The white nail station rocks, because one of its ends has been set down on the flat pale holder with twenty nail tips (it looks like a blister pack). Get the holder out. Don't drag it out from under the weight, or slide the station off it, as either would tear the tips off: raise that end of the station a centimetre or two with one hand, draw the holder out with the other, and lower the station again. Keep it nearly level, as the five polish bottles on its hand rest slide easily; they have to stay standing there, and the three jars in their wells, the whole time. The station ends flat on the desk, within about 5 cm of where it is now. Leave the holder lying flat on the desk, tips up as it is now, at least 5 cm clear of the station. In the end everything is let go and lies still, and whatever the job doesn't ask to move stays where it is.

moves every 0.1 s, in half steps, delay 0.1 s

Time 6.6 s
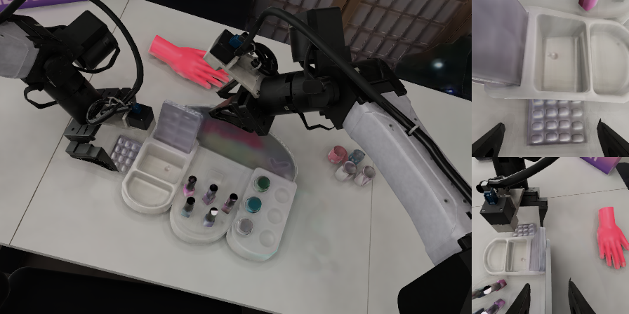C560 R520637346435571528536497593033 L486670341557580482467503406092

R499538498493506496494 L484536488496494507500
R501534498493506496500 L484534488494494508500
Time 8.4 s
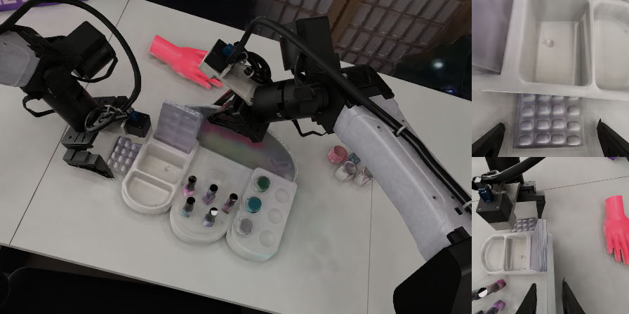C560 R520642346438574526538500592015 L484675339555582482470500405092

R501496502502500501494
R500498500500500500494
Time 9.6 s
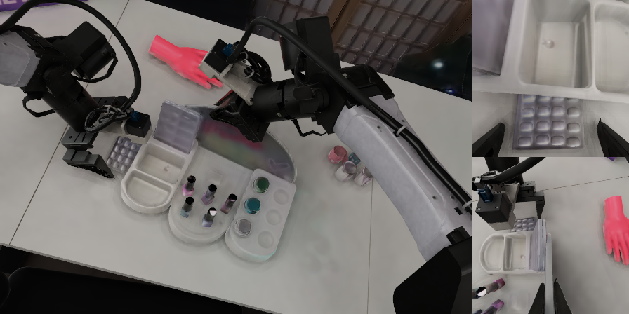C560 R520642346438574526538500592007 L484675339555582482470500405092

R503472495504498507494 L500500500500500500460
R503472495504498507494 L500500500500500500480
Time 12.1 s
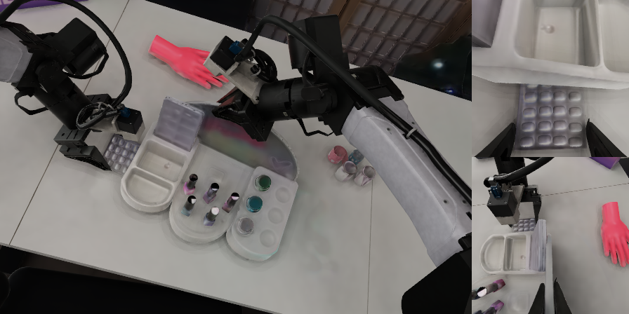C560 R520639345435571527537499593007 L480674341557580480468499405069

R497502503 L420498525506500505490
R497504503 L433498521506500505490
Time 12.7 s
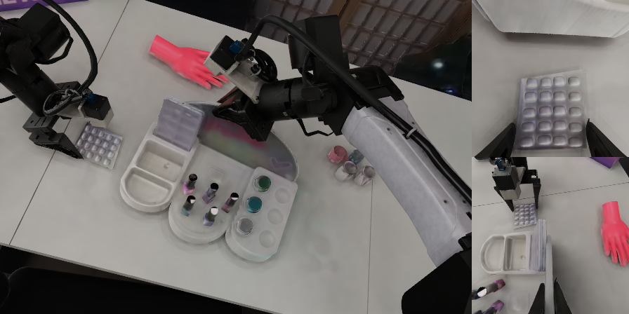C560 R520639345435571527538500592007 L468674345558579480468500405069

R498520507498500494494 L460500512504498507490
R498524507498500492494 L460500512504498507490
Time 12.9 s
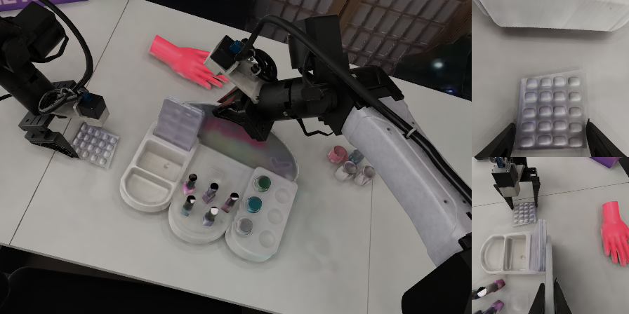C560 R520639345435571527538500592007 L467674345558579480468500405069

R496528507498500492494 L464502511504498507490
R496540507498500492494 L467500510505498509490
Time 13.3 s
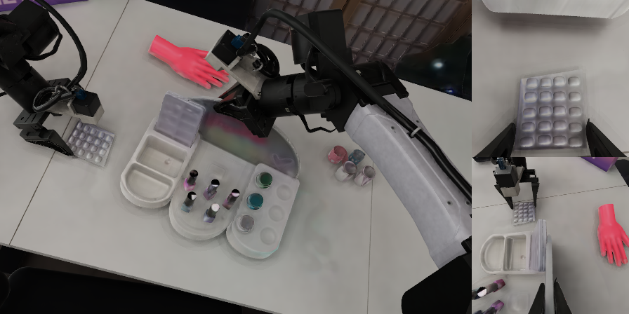C560 R520637346436571528539499592007 L465674346558579480468500405069

R493552504495500491494 L475500508505498509490
R493550504493500492494 L475500508505498509490
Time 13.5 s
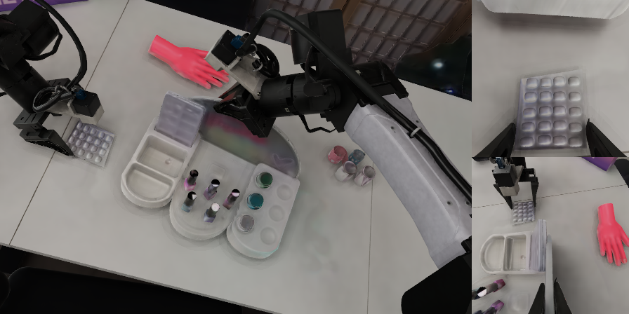C560 R520637346436571528539498592007 L465674346558579480468500405069

R495550504493500492494 L477500507504498507490
R495550504494500494494 L485500505504498505490
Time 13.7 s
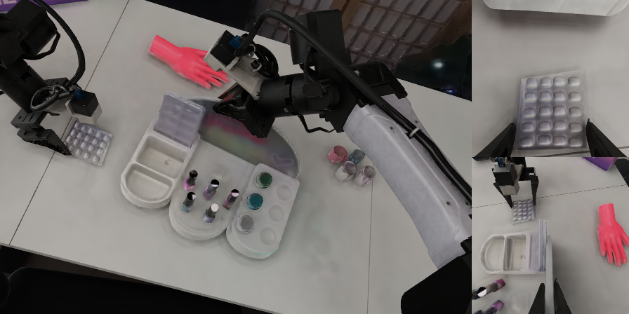C560 R520637346436572528539498592007 L464674346557579480468500405069

R495550504494500494494 L490500503
R495546504494500494494
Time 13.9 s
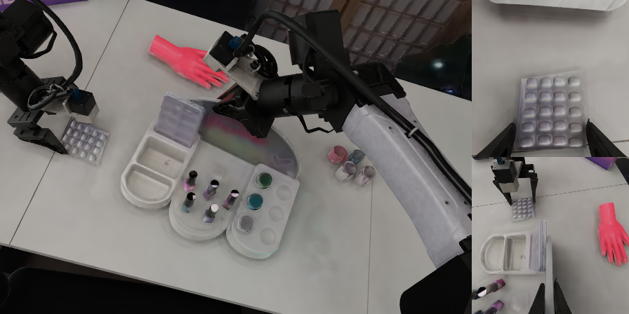C560 R520638346437572528539498592007 L462675346556580481469500405069

R497534503496500495494
R499516502
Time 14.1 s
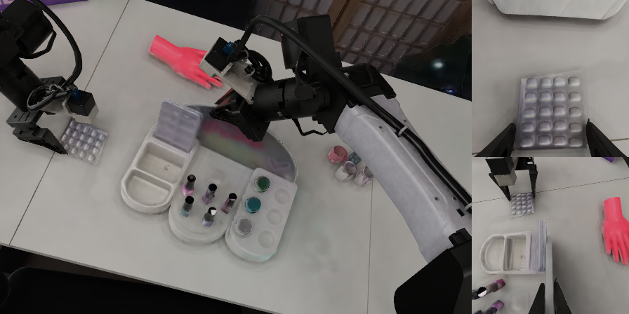C560 R520642346438574526539500592007 L462675346556581481469500405069

hold
R502500501500500500540 L501498502502500499523
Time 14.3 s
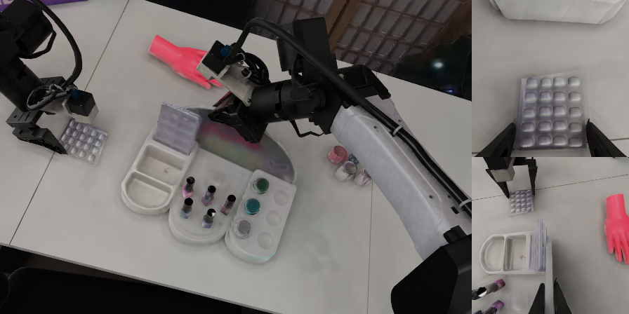C560 R519643346439574526539500592007 L462675346556581482469500405069

R502498501500500500540 L501500502500500500523
R506492500502500499534 L490500503500500500517
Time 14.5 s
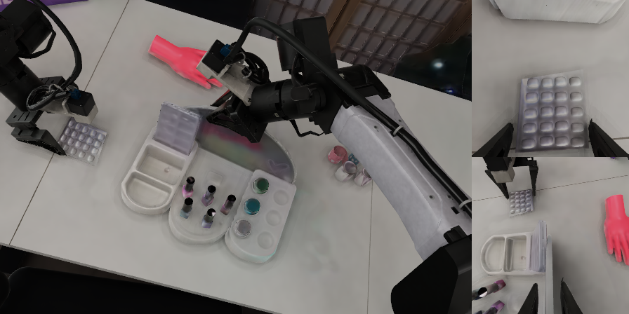C560 R519643346438574526539500592033 L461675346555582482469500405083

R511490496502500499510 L487492506
R521466494502500501505 L470490511
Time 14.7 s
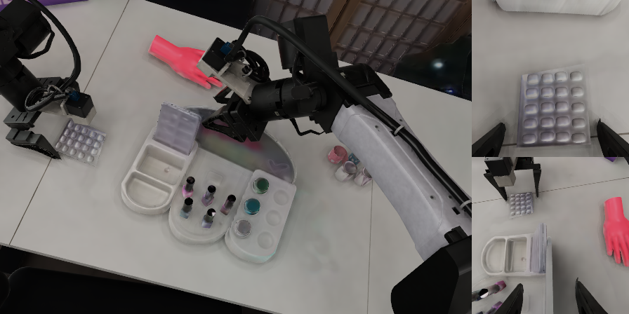C560 R519642346437573526539500592052 L460675347554582483468501405091

R530440489503500503500 L459486515
R526440488 L472486513
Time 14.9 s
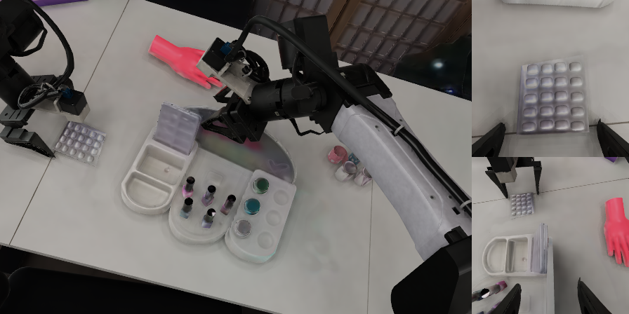C560 R519642345437574525538501592055 L457675347554582482469500405091

R531418493510500505500 L474468516
R534410489509500508500 L474452516502502493500
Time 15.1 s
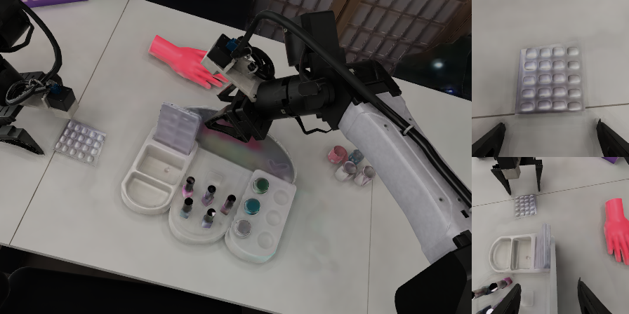C560 R520638345436573525538502592055 L453675348553582481469498405091

R533428490508498506500 L480442523504500493500
R525446494507498504500 L500438534512502490500
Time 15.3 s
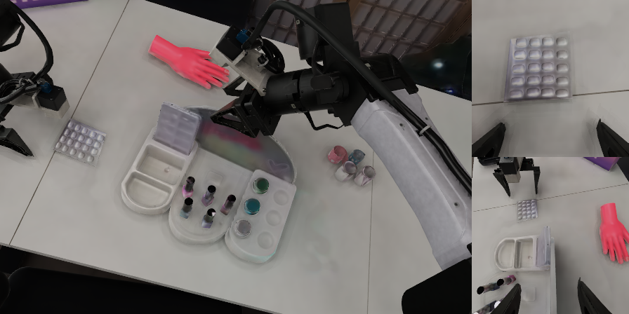C560 R522632344434571526539502592055 L448674346552583478470494405091

R519468494 L516436533515502487500
R515480493 L520440530513502488500
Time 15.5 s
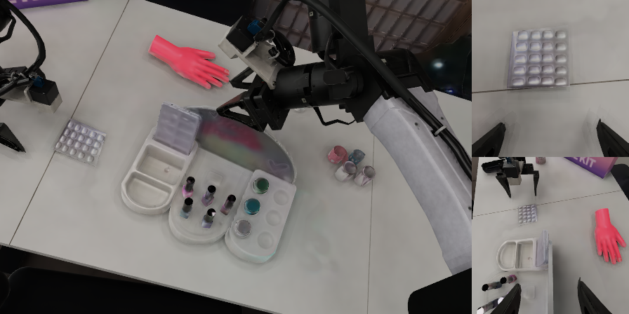C560 R523629344433569527539502592055 L446672347551583478469494405091

R517482493 L518444526510500486500
R517482495 L516446526510500486500
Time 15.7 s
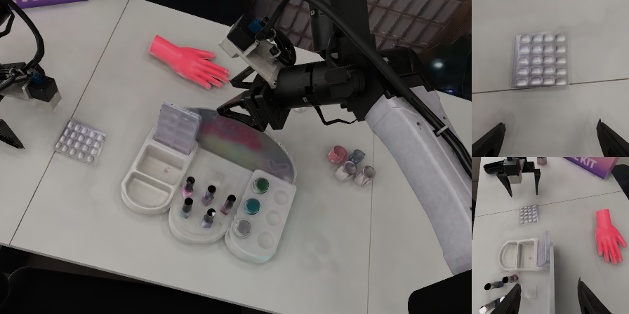C560 R522628344433569527538502592055 L446670347551583479469495405091

R517484495 L516446524509500487500
R518482497 L518446526510500486500
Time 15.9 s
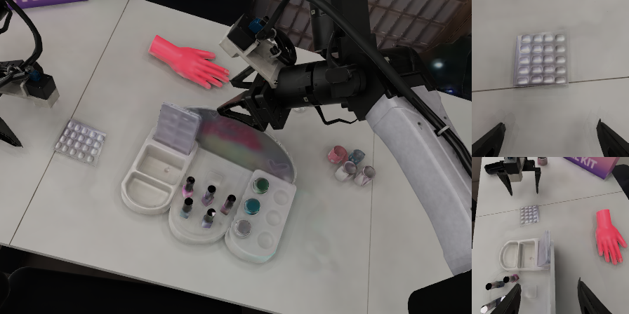C560 R522628344433569526538502592055 L446669347551583478469494405091

R518484497 L521450527510500486500
R518486497 L522456525510500486500
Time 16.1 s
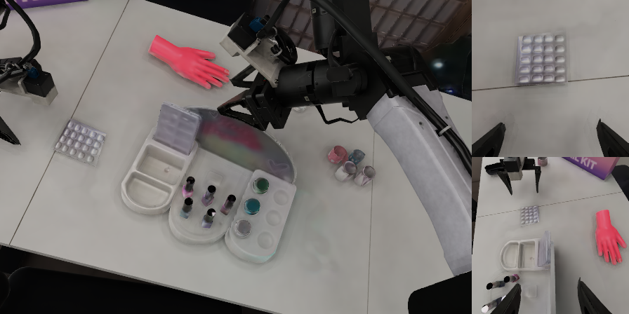C560 R522627344433569526538502592055 L445668348551583478469495405091

R518488497 L522460523509500487500
R518488497 L524462522509498487500
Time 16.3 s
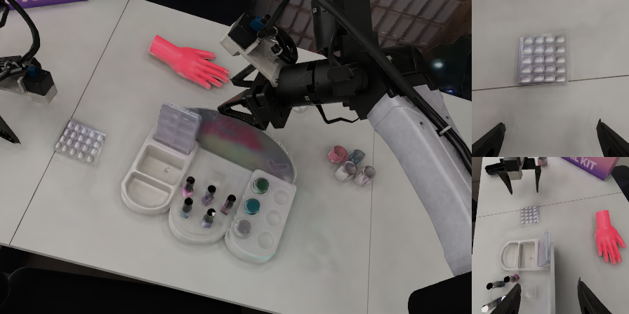C560 R523627344433569526538502592055 L445667348551583478468495405091

R518488497 L524462522509498487500
R514488498 L524462522509498487500
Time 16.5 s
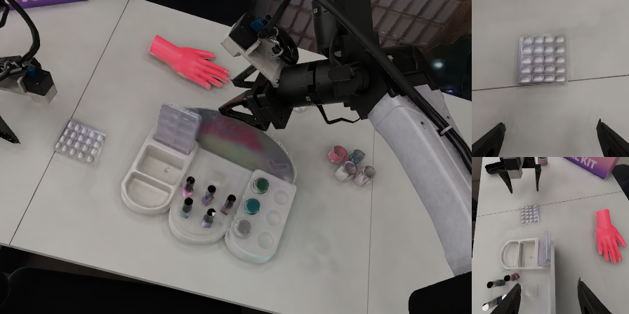C560 R523627344433569526538502592055 L445667348551583479468495405091

R510488497 L520466517507498489500
R504494499 L516476510503498491500
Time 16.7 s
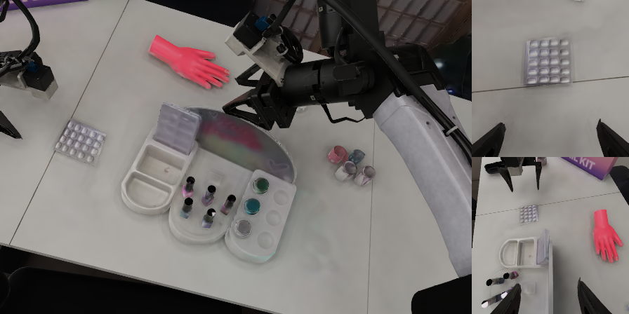C560 R524626344433569527538501593055 L446665350553583481468499405091

R502504499 L511488503
R501508502 L508496500
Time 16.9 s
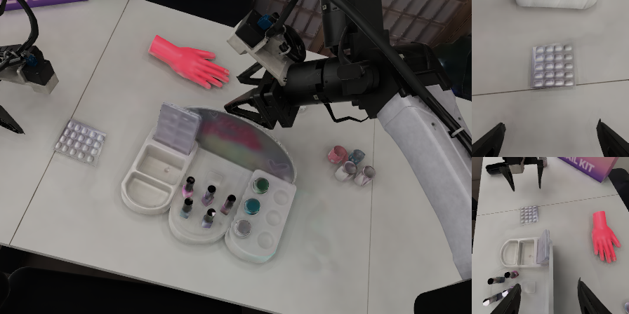C560 R525624343433569527537500593055 L447663351555582482468501405091

R501508502
R501506502
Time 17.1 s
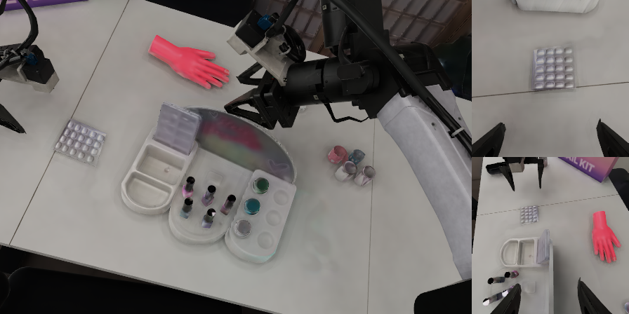C560 R525624343433569527537500593055 L448663351556581482469501405091

R501506502
R501506502
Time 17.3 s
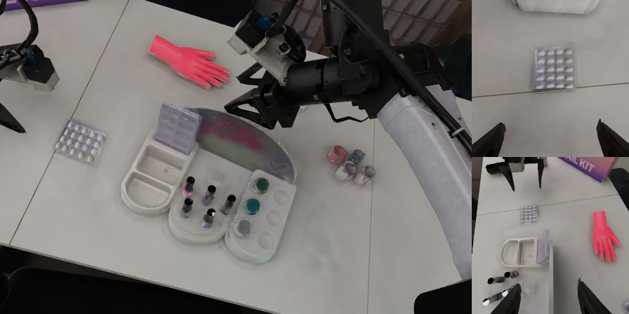C560 R525624343433569527537500593055 L448662351556581482469500405091

R501506502
R501506502
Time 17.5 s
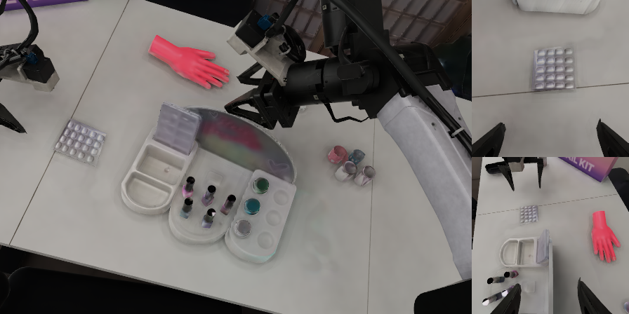C560 R525625343433569528538499593055 L448662351556581482469500405091

R500506500
R500506500
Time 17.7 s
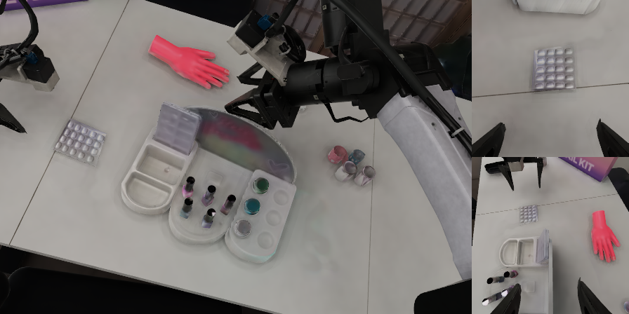C560 R525625343433569528538499593055 L448662351556581482469500405091

R500506500
R500506500
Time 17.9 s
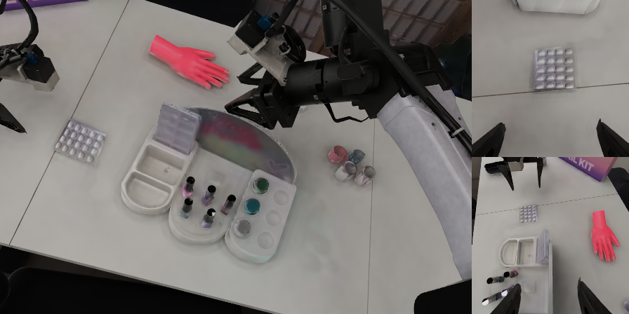C560 R525625343433569528538499593055 L448662351556581482469500405091

R500506500
R500504500
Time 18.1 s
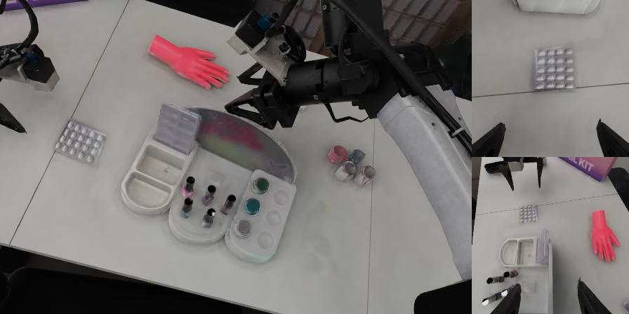C560 R525625343433569528538499593055 L448662351556581482469500405091

R500504500
R500504500
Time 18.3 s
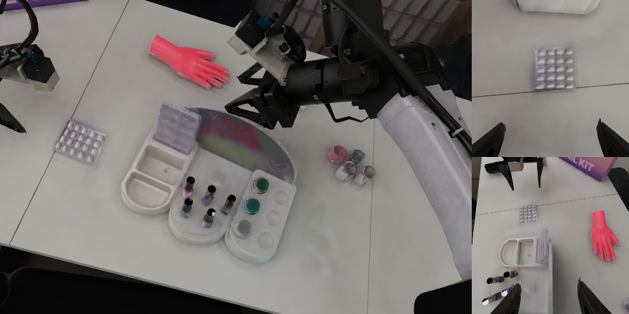C560 R525625343433569528538499593055 L448662351556581482469500405091

R500504500
R500504500
